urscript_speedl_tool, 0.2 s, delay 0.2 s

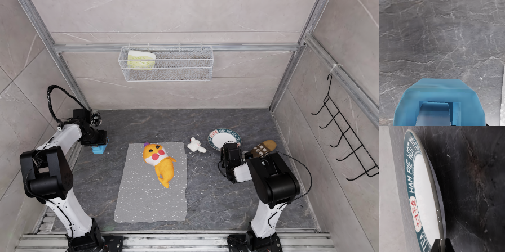R 186 843 543, 4 56 83, 3 83 -56, 4. L -443 780 558, -2 93 37, 100 -1 7, 54. Camera 881, 0 76 65, 100 0 0

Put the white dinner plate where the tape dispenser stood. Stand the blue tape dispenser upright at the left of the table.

speedl(in_tool([-0.003, 0.002, 0.002, -0.02, 0.00, 0.00]), a=5) # right
rq_move(255) # right
speedl(in_tool([-0.062, -0.014, 0.126, -0.01, 0.02, 0.02]), a=5) # left
rq_move(218) # left
